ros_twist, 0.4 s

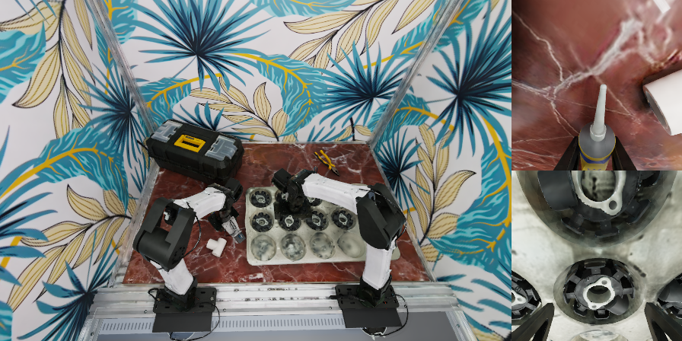R 275 -72 52, -1 0 -100, 2 -100 0, 92. L 257 192 23, 5 6 -100, -64 77 1, 29. Camera -123 87 862, 62 -2 -79, -2 -100 2

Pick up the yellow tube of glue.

right_twist: {linear: {x: 0.000, y: 0.000, z: 0.000}, angular: {x: 0.00, y: 0.00, z: 0.00}}
right_gripper: {position: 0.092}
left_twist: {linear: {x: 0.053, y: 0.022, z: 0.003}, angular: {x: 0.00, y: 0.00, z: 1.41}}
left_gripper: {position: 0.026}
